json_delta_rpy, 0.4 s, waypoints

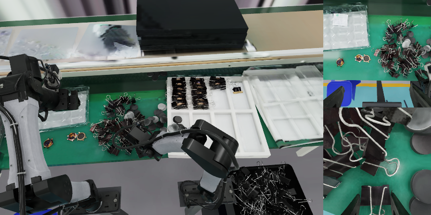R 224 19 21, 43 17 -89, 38 -93 1, 40. L 273 274 319, 46 -2 -89, 1 -100 3, 92. Camera -143 -45 877, 56 -3 -83, -7 -100 -2

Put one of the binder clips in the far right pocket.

{"right": {"position": {"x": 10.0, "y": -16.2, "z": 87.6}, "rotation": {"roll": -0.3, "pitch": 0.2, "yaw": -2.1}, "grip": 0.37}, "left": {"position": {"x": 0.1, "y": -0.1, "z": 0.2}, "rotation": {"roll": 0.0, "pitch": -0.1, "yaw": 0.0}}}
